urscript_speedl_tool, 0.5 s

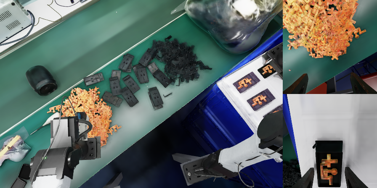R 458 590 266, 16 98 8, 51 -1 -86, 54. L -193 665 5, 0 99 15, 100 -1 4, 73. Camera 779, 0 96 28, 100 0 0

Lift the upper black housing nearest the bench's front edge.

speedl(in_tool([-0.150, -0.067, -0.088, 0.19, 0.19, -0.58]), a=5) # right
rq_move(93) # right
speedl(in_tool([0.000, 0.000, 0.000, 0.00, 0.00, 0.00]), a=5) # left
rq_move(50) # left
